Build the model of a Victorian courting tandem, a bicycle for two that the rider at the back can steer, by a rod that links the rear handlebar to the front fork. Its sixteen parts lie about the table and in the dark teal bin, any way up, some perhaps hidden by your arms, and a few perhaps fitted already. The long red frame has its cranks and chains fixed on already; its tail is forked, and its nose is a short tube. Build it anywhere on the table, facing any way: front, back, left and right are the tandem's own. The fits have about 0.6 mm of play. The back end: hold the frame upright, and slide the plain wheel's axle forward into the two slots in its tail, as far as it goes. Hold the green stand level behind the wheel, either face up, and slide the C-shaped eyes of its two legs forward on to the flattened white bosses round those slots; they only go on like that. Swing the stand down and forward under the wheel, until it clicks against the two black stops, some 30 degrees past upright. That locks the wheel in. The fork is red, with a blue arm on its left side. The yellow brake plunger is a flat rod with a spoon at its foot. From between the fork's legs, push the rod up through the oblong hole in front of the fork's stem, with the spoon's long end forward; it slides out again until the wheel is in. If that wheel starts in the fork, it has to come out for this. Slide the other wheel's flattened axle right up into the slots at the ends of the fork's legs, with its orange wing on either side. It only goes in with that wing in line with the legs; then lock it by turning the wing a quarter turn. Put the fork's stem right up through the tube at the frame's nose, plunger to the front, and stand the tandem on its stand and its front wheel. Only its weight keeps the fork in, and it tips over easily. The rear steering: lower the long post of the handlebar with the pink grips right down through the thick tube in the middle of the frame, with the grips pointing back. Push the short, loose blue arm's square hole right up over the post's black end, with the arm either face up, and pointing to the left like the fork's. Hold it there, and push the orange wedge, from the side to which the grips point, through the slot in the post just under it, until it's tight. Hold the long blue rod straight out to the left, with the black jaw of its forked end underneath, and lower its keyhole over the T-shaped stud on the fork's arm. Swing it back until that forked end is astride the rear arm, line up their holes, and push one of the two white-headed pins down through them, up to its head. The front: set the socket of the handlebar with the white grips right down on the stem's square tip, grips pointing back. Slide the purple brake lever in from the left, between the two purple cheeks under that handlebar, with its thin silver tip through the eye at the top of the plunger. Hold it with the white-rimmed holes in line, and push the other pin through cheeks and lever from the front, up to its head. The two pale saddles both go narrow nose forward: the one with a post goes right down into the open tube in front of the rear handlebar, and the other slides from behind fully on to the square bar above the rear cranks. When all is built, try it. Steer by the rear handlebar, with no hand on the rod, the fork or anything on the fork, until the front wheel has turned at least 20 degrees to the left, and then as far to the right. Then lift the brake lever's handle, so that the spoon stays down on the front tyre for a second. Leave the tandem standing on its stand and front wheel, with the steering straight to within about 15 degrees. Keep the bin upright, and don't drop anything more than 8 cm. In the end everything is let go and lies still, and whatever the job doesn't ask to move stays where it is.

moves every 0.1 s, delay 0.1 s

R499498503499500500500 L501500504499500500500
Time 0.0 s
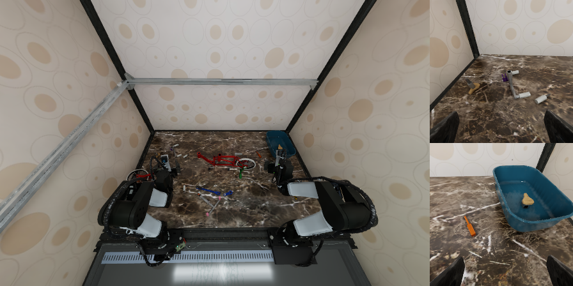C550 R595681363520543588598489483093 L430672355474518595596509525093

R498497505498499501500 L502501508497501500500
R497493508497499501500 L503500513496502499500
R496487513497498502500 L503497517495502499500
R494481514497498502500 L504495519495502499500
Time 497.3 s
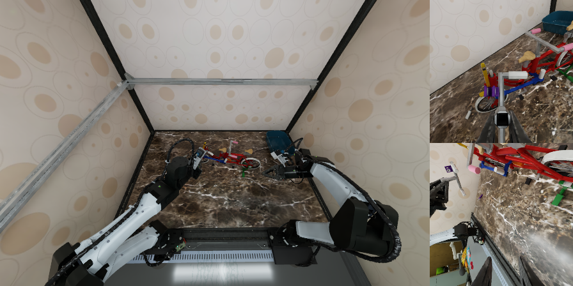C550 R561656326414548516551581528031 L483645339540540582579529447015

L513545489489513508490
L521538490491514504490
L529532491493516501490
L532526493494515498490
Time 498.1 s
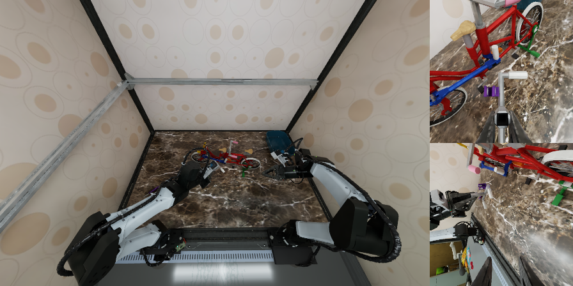C550 R561656326414548516551581528031 L499665334559553561559523423016

L536485503503508488490
L540479504504508485490
L549479503504509484490
L539478505503506486490
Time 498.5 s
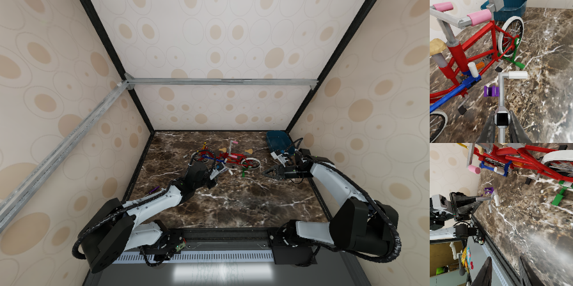C550 R561656326414548516551581528031 L512667332570548553551518416016

L540474503504507485490
L542472502504507483490
L545476500504508484490
L541479497503508485490
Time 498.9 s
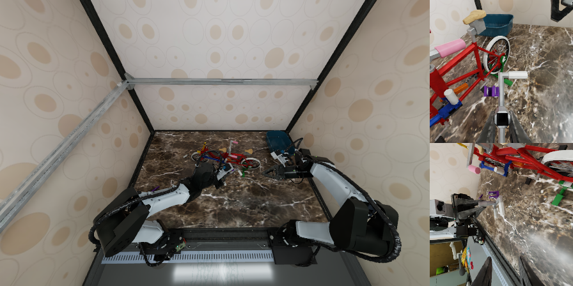C550 R561656326414548516551581528031 L522665331578540548546515413016

L534478498503507486490
L529477499503505486490
L526478500502504488490
L519481502502503490490
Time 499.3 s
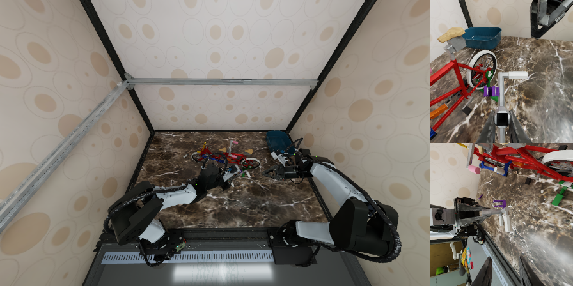C550 R561656326414548516551581528031 L532664328585532542540512409015

L517482502501502491490
L515484502501502492490
L515486501501502493490
L515487501501502493490
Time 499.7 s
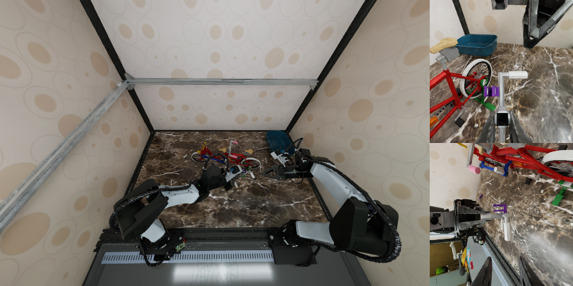C550 R561656326414548516551581528031 L535662327588528540538511408015

L514487501501502493490
L515487502500502493490
L512487503500501494490
L509487504501501495490
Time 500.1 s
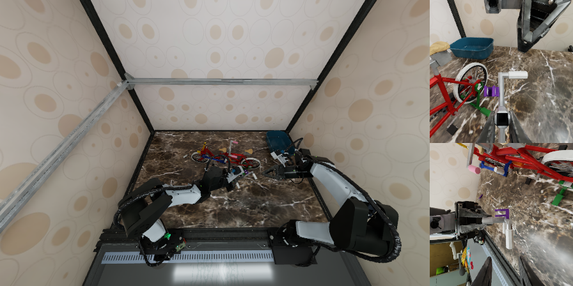C550 R561656326414548516551581528031 L538662326589525537536509407016

L507488504501500496490
L506489504501500496490
L506489505501500496490
L506489505500500496490
